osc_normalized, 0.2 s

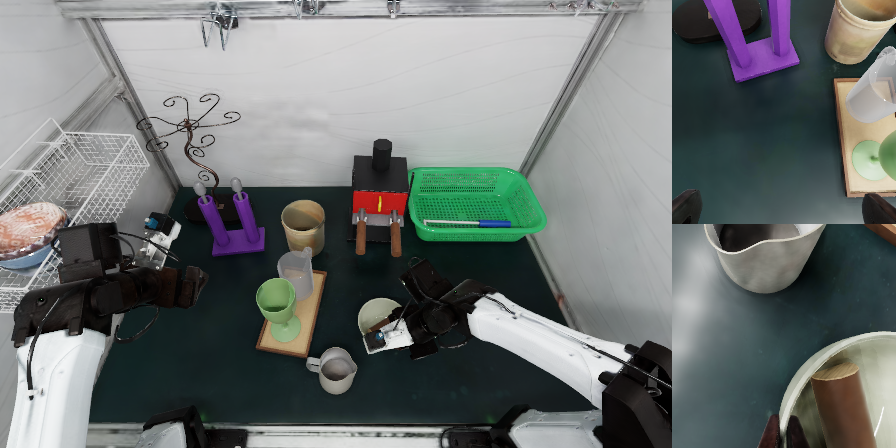R 188 -99 76, 0 44 -90, 94 31 15, 5. L 250 319 259, 66 -14 -74, -21 -98 -1, 94. Camera -78 14 792, 65 1 -76, 1 -100 -1

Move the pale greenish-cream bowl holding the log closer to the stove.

[0.017, 0.003, -0.054, 0.039, -0.016, 0.014, 1.00, 0.000, 0.000, 0.000, 0.000, 0.000, 0.000, -0.99]
